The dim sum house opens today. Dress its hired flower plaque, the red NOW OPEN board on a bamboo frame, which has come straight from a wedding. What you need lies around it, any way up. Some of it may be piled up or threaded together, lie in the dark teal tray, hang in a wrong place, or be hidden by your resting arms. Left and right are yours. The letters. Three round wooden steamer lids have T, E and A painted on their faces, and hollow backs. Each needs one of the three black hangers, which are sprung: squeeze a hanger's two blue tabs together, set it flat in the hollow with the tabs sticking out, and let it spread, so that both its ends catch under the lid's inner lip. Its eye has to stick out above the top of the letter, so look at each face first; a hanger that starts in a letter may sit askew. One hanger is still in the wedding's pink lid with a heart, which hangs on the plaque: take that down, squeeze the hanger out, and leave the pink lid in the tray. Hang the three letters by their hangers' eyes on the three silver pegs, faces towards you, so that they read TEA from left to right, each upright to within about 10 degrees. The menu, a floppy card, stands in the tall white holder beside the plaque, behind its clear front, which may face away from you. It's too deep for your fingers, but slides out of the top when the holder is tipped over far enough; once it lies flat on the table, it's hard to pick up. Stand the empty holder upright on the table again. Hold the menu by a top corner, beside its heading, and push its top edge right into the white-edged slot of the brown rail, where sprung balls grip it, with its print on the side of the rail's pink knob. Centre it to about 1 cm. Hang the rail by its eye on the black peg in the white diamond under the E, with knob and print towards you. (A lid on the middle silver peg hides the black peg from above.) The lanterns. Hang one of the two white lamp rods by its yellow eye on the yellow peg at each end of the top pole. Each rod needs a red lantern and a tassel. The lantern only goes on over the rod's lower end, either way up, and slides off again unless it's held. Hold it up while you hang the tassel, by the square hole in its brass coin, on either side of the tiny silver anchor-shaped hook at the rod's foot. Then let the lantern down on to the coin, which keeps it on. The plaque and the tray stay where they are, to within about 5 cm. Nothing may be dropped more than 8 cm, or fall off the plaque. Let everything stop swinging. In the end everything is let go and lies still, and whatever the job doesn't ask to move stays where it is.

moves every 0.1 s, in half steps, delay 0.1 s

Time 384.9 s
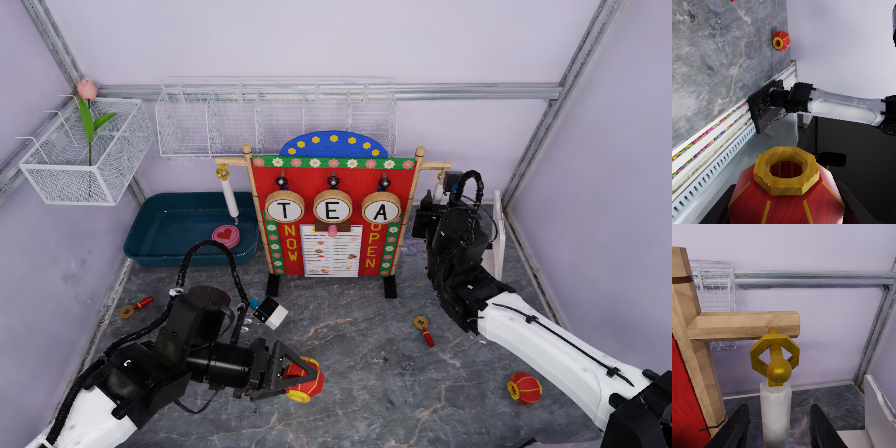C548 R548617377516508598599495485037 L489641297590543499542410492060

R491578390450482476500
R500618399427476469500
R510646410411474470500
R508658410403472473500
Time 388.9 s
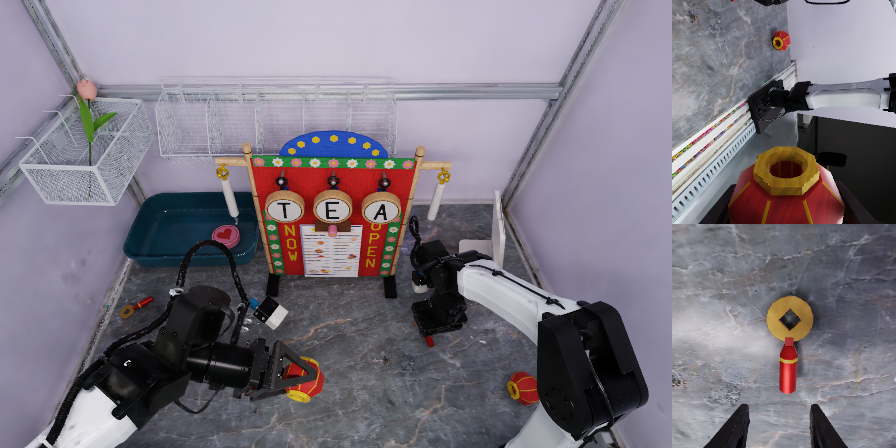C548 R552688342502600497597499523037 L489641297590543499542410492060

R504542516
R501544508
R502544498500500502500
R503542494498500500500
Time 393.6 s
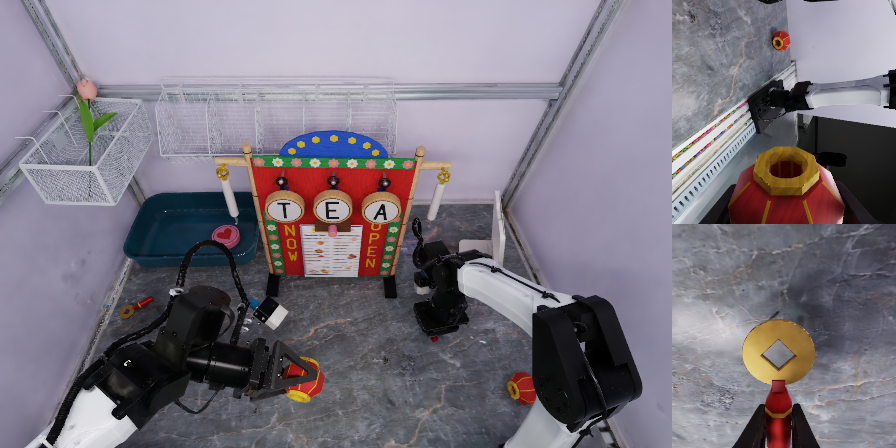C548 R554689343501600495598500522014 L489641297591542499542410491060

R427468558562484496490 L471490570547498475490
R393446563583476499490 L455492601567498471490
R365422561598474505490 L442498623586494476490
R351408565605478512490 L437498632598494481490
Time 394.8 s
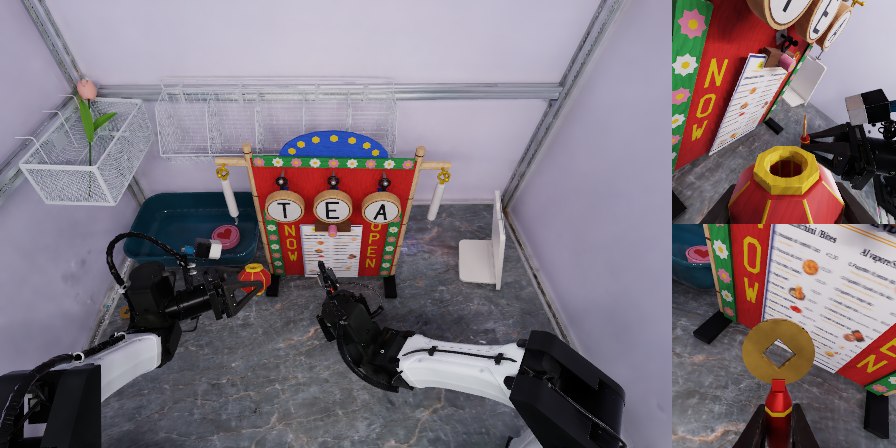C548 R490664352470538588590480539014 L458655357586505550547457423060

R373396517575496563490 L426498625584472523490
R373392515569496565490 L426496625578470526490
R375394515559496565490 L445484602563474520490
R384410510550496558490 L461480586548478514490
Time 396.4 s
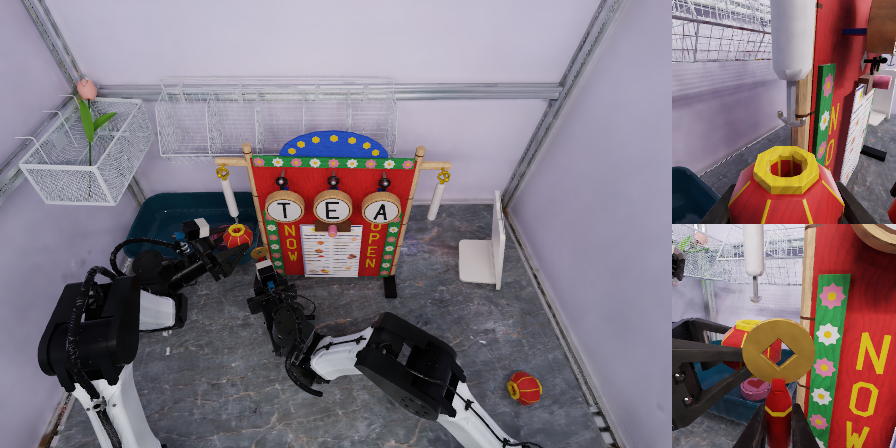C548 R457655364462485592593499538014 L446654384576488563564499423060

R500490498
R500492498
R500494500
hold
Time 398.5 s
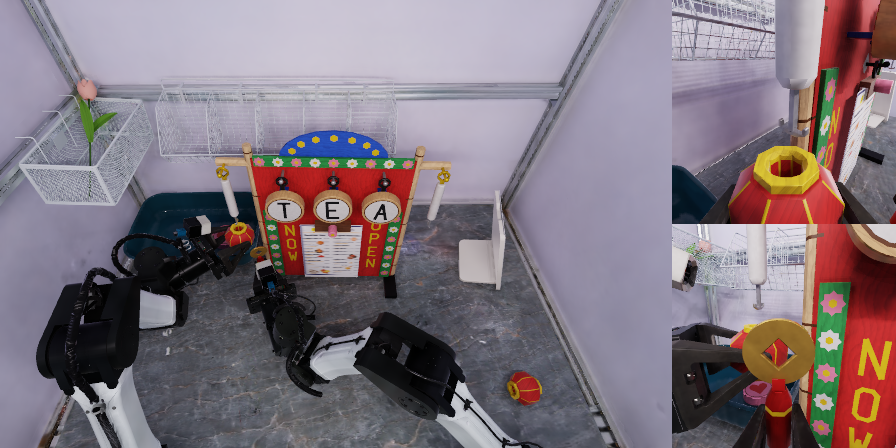C548 R457654363462483591592499538014 L446654384576489563564497423060

L503476496
L501478496
L502484498
L502494498
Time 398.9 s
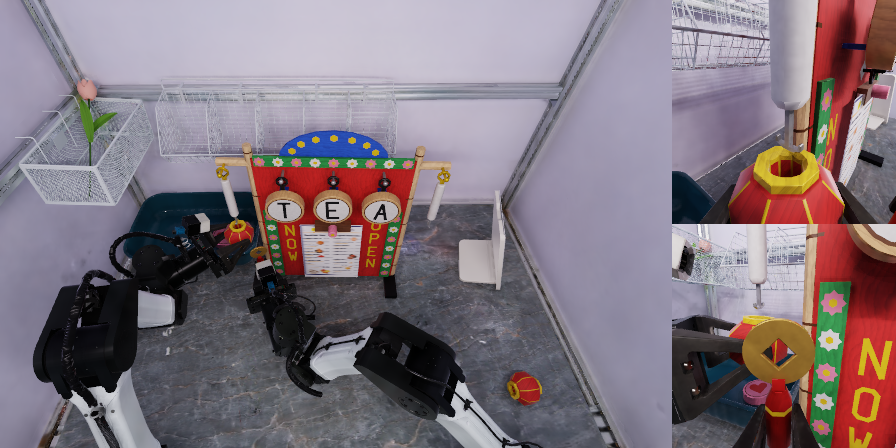C548 R457654363462483591592499538014 L447650384577488563563499423060

hold
hold
hold
hold
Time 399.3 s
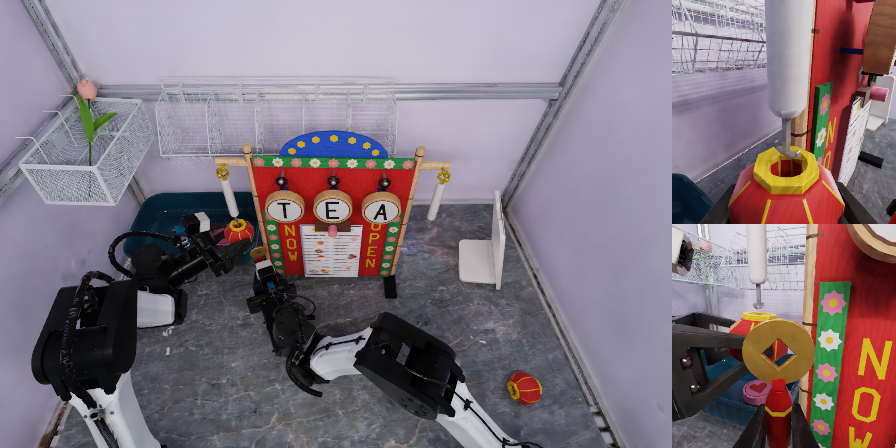C548 R457654363462483591592499538014 L447650384577488563564498423060

L500500500
L500496500
L500494500
L500488500
L500484500
L500484500
L500482500
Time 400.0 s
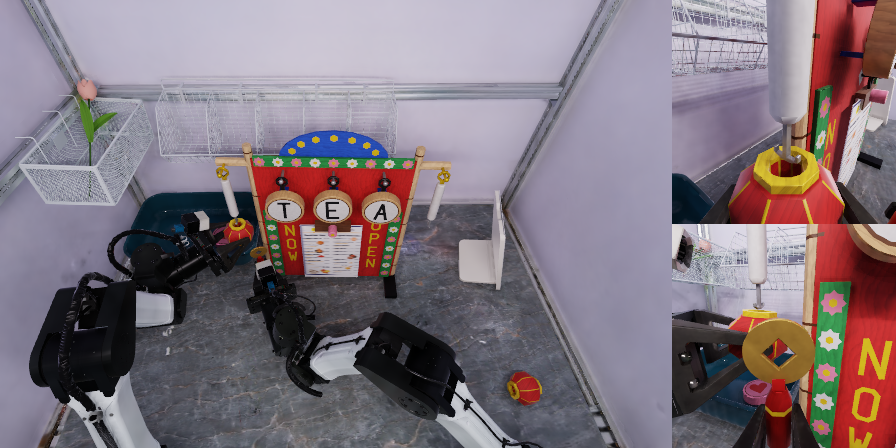C548 R457654363462483591592499538014 L447649383577488563564498423060

L500482500
L500486502
L500490502
L498494502
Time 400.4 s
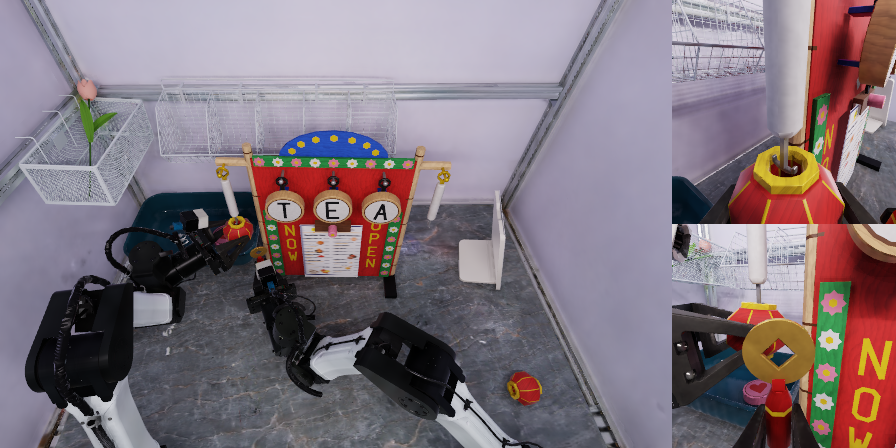C548 R457654363462483591592499538014 L447648383577488563564498423060

L498496502
L500494502
L498494502
L500494502
L500496502
hold
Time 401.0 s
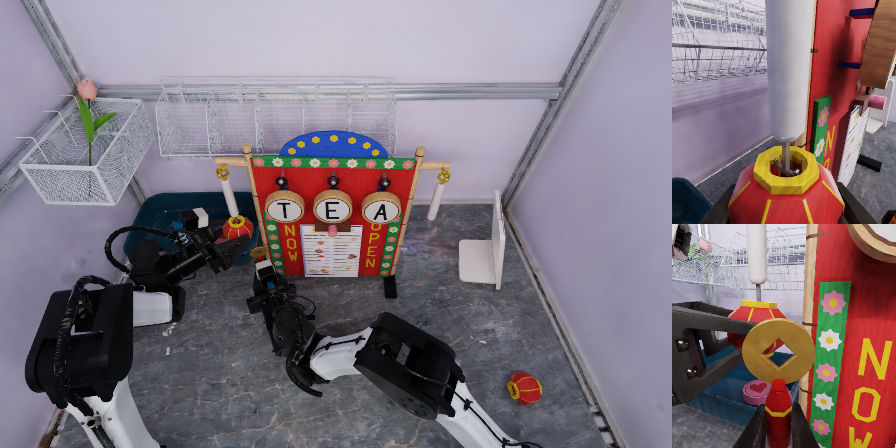C548 R457654363462483591592499538014 L447647384576488563564498423060

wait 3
L500492500
L500486500
L500474500502500498490
L500466498505500495490
L500462498505500493490
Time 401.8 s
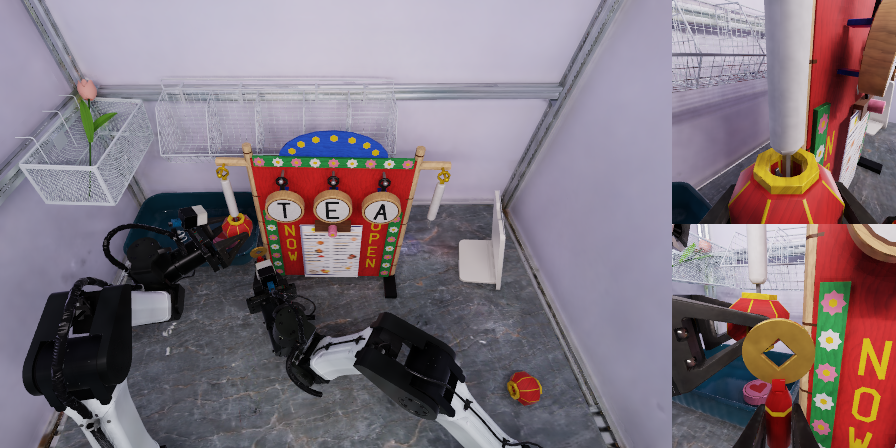C548 R457654363462483591592499538014 L447644384577487563564499423060

L500464498505500491490
L500462500505500491490
L500460500505500491490
L502458502501500492490
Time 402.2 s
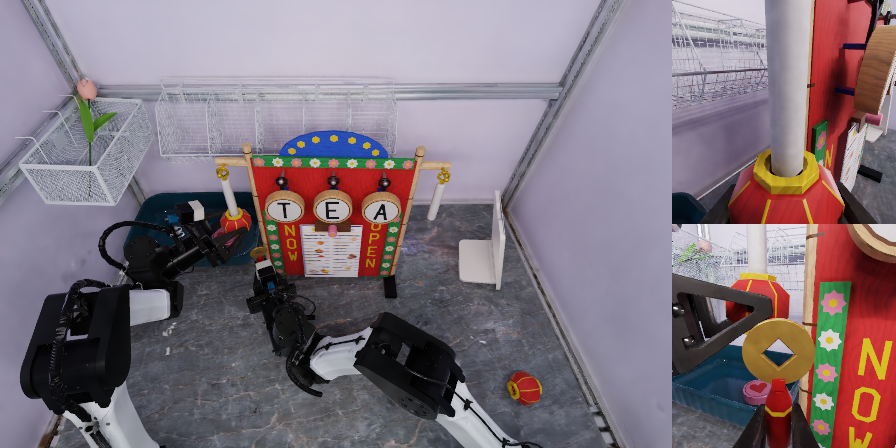C548 R457654363462483591592499538014 L447640384576484563563499423060

L502458502497500490490
L502452502495500493490
L500452502493500493490
R481504509497500496490 L498452502493500495490
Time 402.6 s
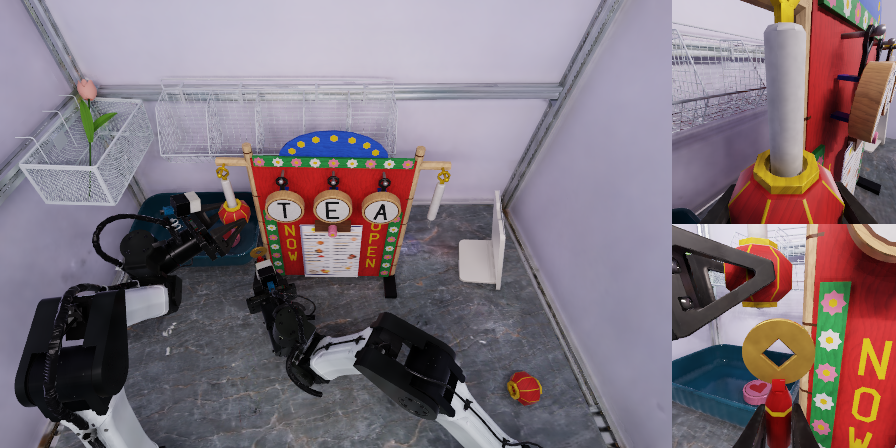C548 R457654363462483591592499538014 L447632384576481562563499422060

R460508520495500491490 L498454500496500497490
R443502528495498491490 L498472502496500497490
R443502528495498491490 L498488502496500497490
R451506523495498491490
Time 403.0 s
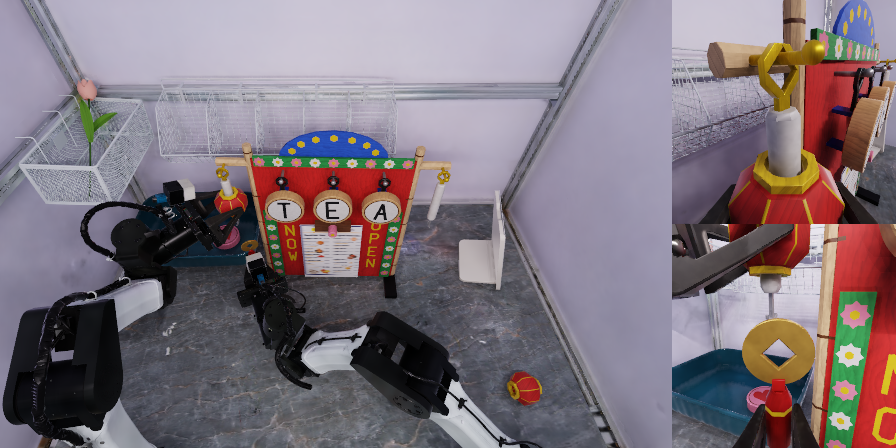C548 R450651367462483591592500538014 L447625383576480562563501422060

R463508523497498492490 L498506502496500497490
R473508522497498494490 L498506502
R479506523 L498506502
R485504520 L498506502
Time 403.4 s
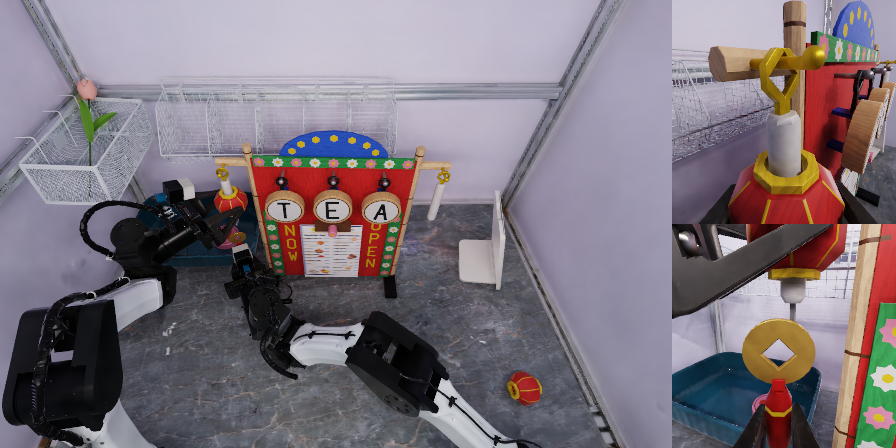C548 R445650370462484591592499538014 L447625383576480562563500422060

R490502517500496498490 L498506502
R496502519 L498506502
R503504524500498500490 L498506502
R503504526500500502490 L498506502
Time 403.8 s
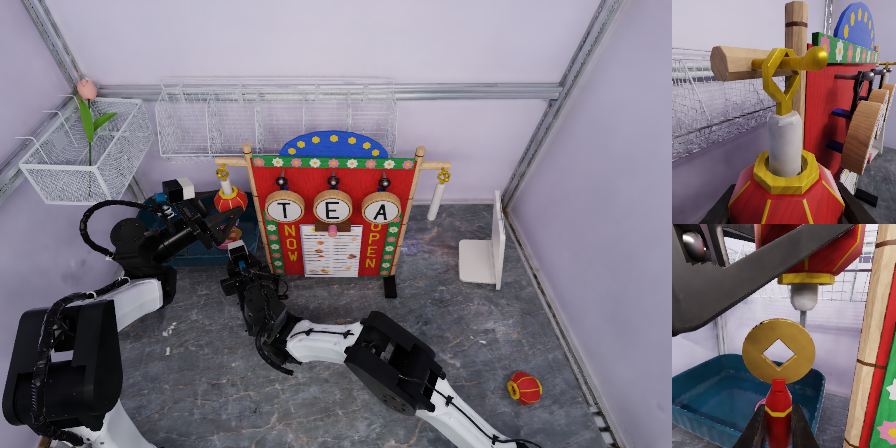C548 R444649372462484591592499539014 L447625383576480562563499422060

R503502524 L498506502
R502502516 L498508502
R501506508 L498508502
R499506506 L498508502
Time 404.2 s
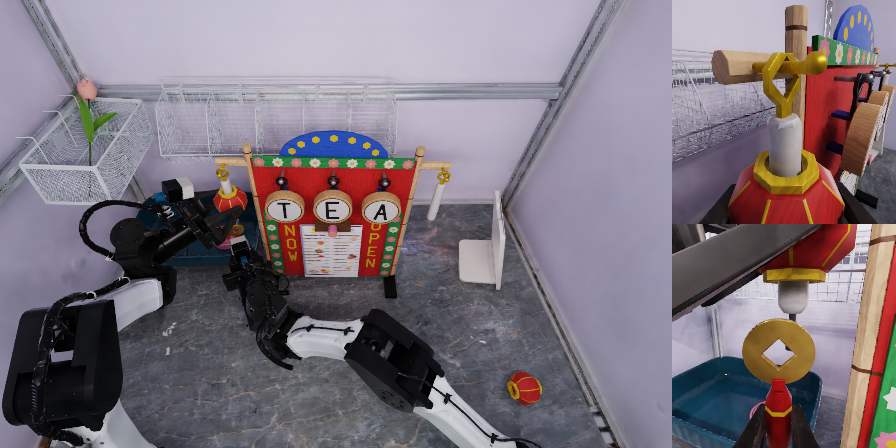C548 R444649374463483591593499537014 L447624383576479562563499422060

R499504506 L498510502
R499504506 L498510502
R499506506 L500508502
R499504506 L500508502
R501504504 L500508502
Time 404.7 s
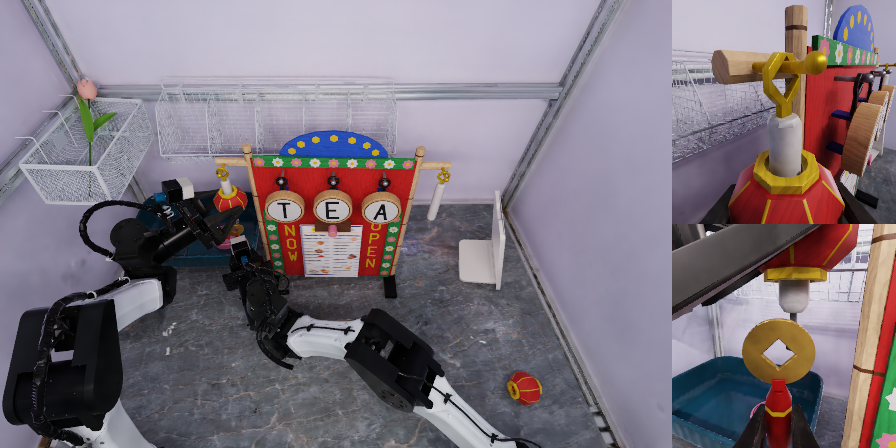C548 R444649375462483591592499538014 L447624383576479562563499422060

L500506502
L500506500
hold
hold
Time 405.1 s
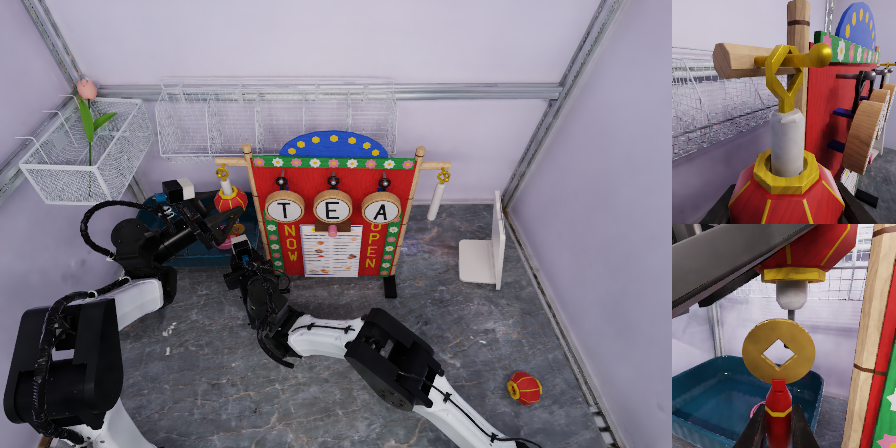C548 R444649375462483591592500539014 L447625384576480562563498422060

hold
R499504504500500498490
R497506508497502496490
R496510513495502495490
R497504510
R501500508498502498490
R503498504
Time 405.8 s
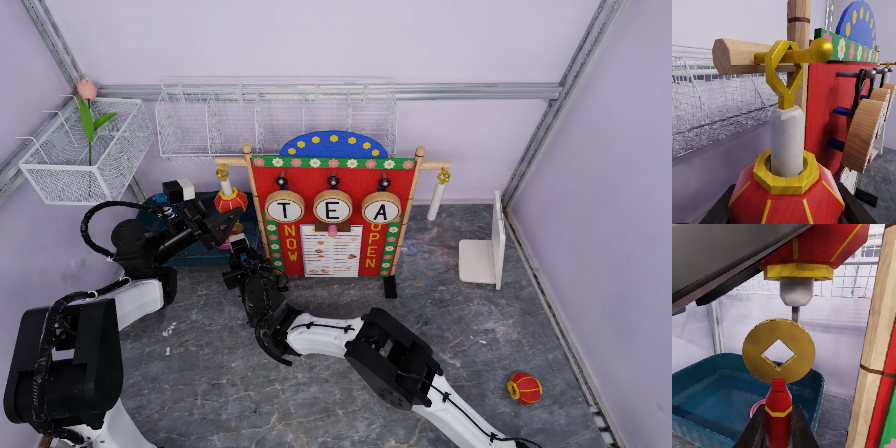C548 R443650376462486591592498539014 L447625384576480562563498422060

R503496504
R503496504
R503496504
R502496502
R502498502
hold
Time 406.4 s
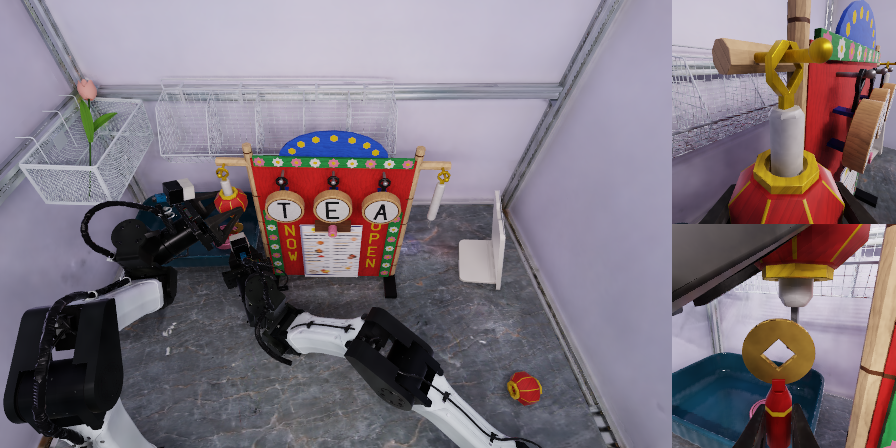C548 R443650376462485591592499539014 L447625384576480562563498422060

hold
R503500506
R502500512
R502502516
R500504516
R500504514
R500502512
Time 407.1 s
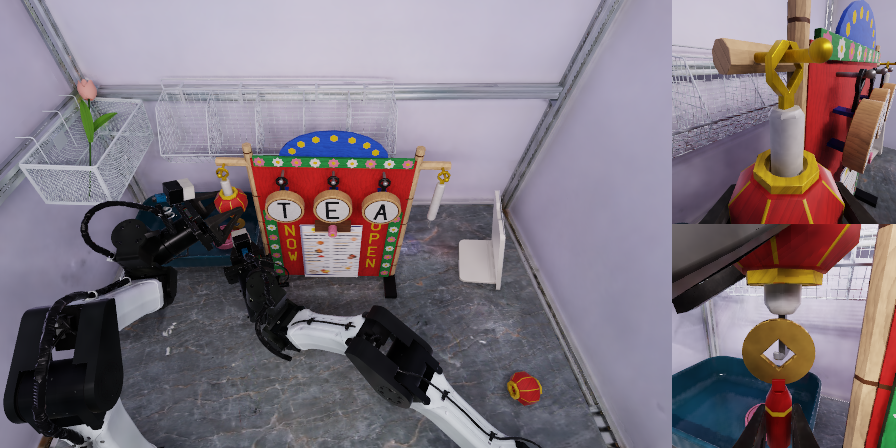C548 R444649379463485592593499537014 L447625384576480562563498422060

R497502504
R496502501
R494502497
R494502499
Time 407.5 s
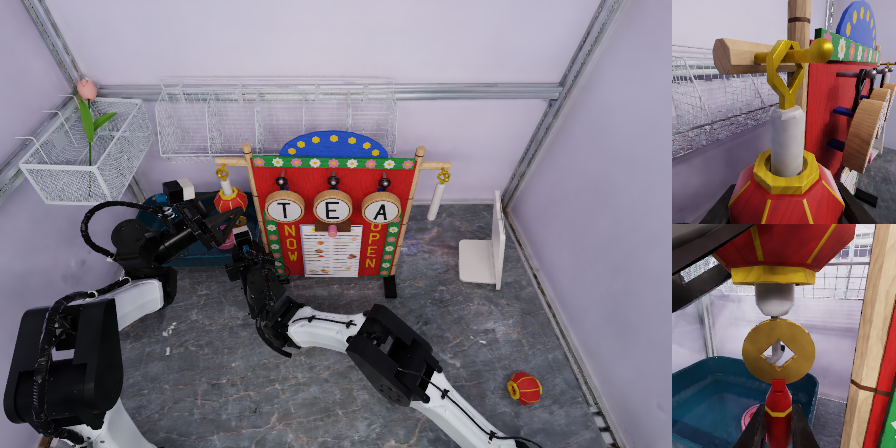C548 R444649380464485592593499537014 L447625384576480562563498422060

R494502497
R496502497
R496502499
R498502498
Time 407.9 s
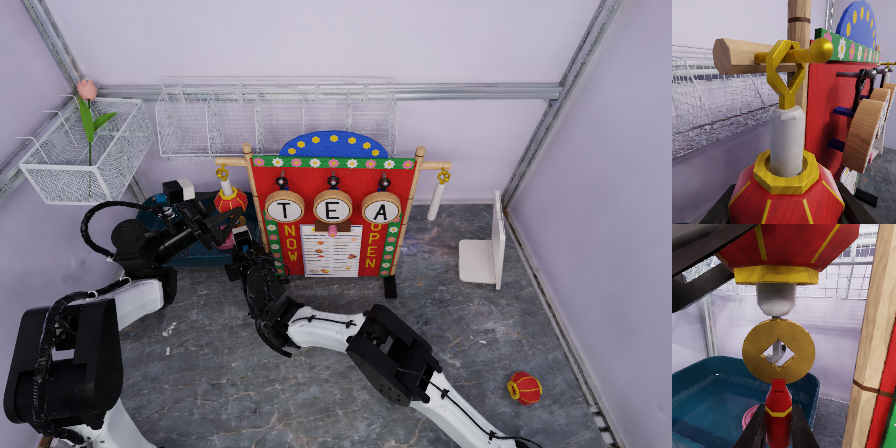C548 R444649380463485592593499537014 L447625384576480562563498422060

R498504498
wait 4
R500508500
R500510498500500502490
R500516500
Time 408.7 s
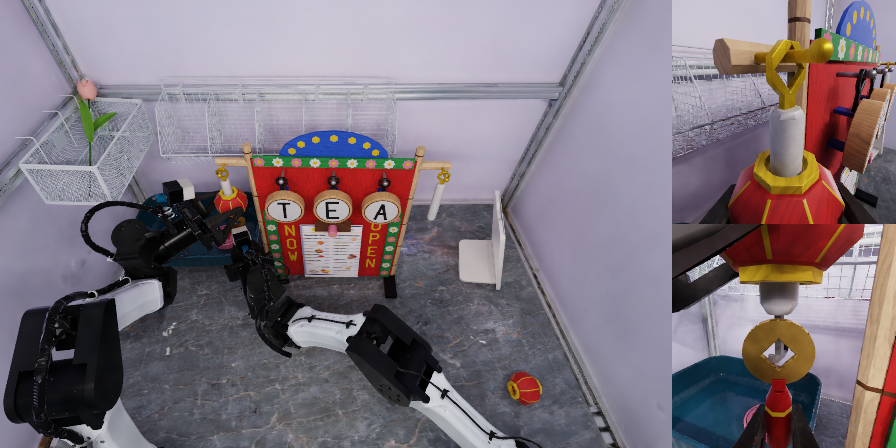C548 R444650380462486591592499538014 L447625384576480562563498423060

R500518500
R500512498
R500506500
R500506500
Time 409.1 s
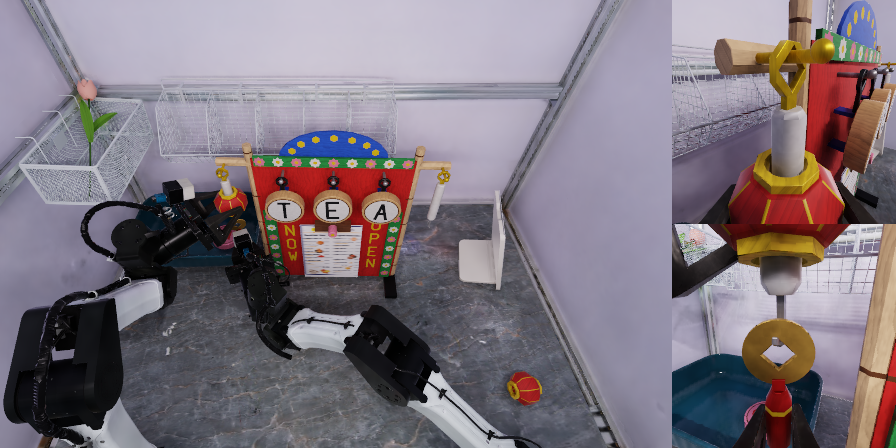C548 R444651380462485591592500538014 L447625384576480562563498423060

R500506500
R500506500
R500506500
R500506500
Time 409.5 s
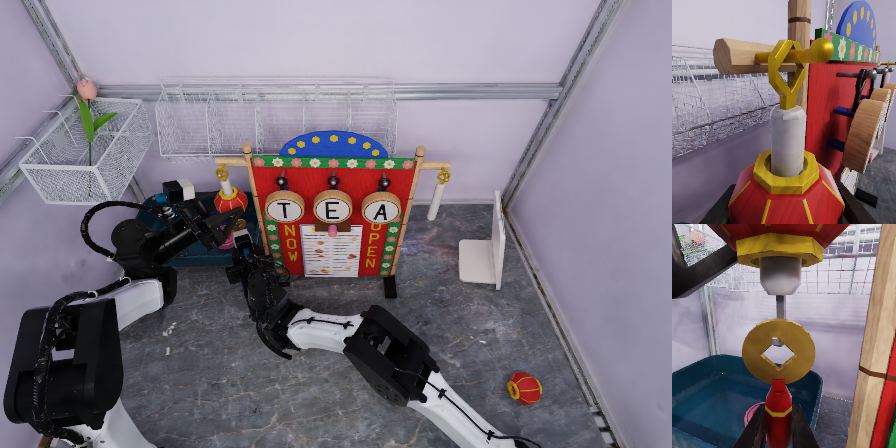C548 R444651380462485591592500538014 L447625384576480562563498422060

R500506500
R500506500
R500506500
R498506500
R500504500
R500504500
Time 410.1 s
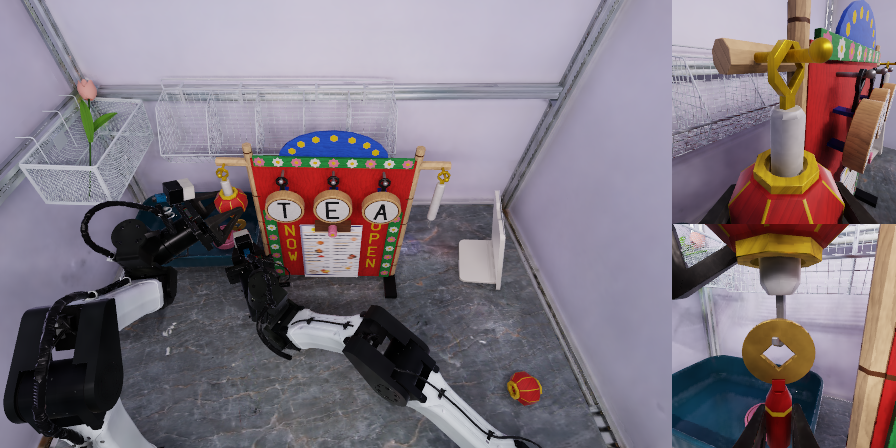C548 R444651380462484591592500538014 L447625384576480562563498422060

R500506500
R500504500
R500506500497502496522
R502504502497502496522
R502504502500502498517
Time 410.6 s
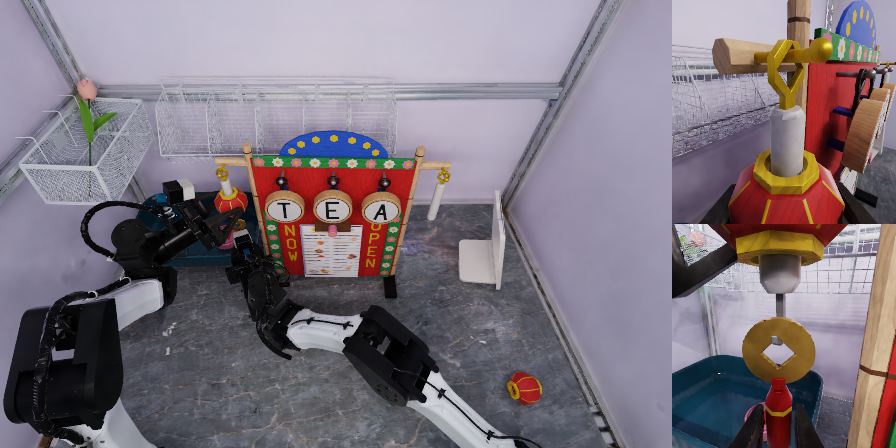C548 R444652380462485591592500538026 L447625384576480562563498422060

R502496500
R502492498
R502488498
R520478485505502507500
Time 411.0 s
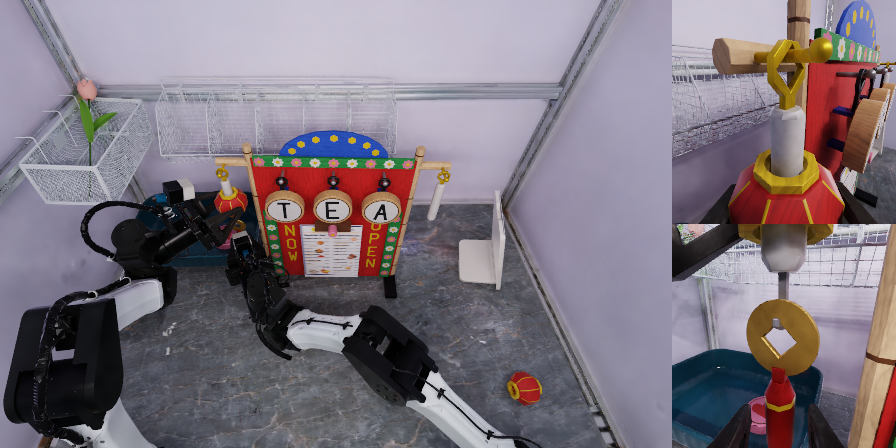C548 R443654380462487592592499538035 L447625384576480562563498422060

R538472469508502513500
R554478452508502511500
R559456444508502513500
R546418449512500516500
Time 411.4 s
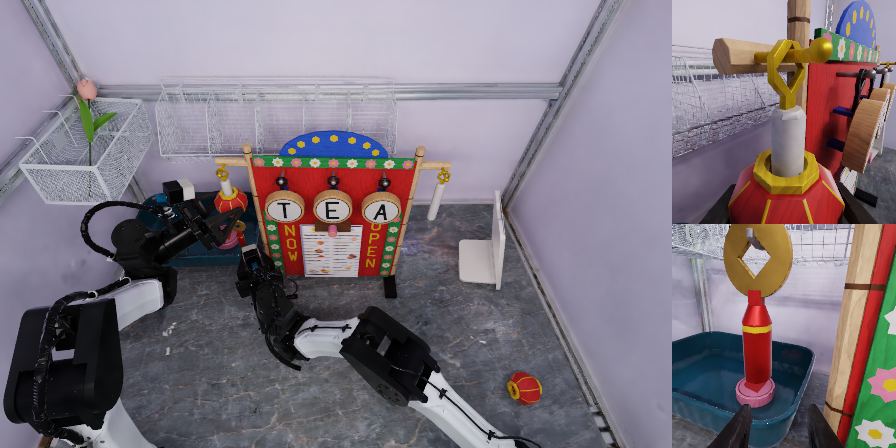C548 R449664377463491592593496537035 L447625384576480562563498422060

R532406453513498518500
R523420459510498515500
R518438469507498509500
R509452479505498505500 L500502500
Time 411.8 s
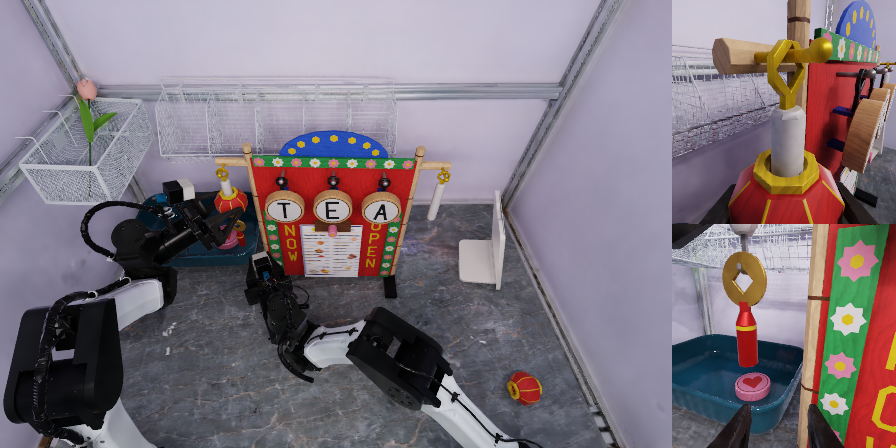C548 R455660371463488592593498537035 L447625384576480562563498422060

R504454485505498505500 L500506500502500502490
R502448488505498505500 L500514500
R500446488505498507500 L500520500
R500446488505498507500 L500524500
